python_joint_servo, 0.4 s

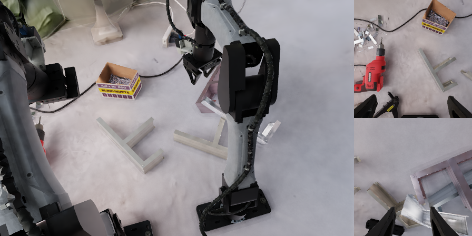R joints -2 114 109 -86 -1 -25, 372 -178 161, -2 3 -100, 38 -92 -3, 49. L joints 12 76 98 -85 6 11, 270 201 313, 47 -2 -88, -2 -100 1, 93. Camera -123 31 712, 55 -15 -82, -26 -96 0
right.servo_j([-0.040, 1.992, 1.902, -1.498, -0.023, -0.441])
right.gripper.move(0.049)
left.servo_j([0.204, 1.326, 1.707, -1.476, 0.113, 0.195])
left.gripper.move(0.093)

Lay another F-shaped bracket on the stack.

right.servo_j([-0.192, 2.116, 2.059, -1.510, -0.052, -1.009])
right.gripper.move(0.050)
